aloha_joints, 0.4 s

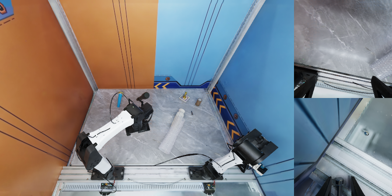R joints -61 98 40 -32 39 87, 25 -565 14, -55 -31 -78, -51 86 2, 34. L joints -45 89 85 -83 -4 -60, 202 117 191, 8 2 -100, 26 -97 0, 92. Camera -133 58 909, 65 0 -76, 0 -100 0
[-0.793, 1.562, 1.479, -1.450, -0.069, -1.050, 1.00, -1.058, 1.705, 0.703, -0.562, 0.689, 1.526, 0.37]

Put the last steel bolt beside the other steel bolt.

[-0.793, 1.562, 1.479, -1.450, -0.069, -1.050, 1.00, -1.059, 1.710, 0.703, -0.545, 0.693, 1.527, 0.37]
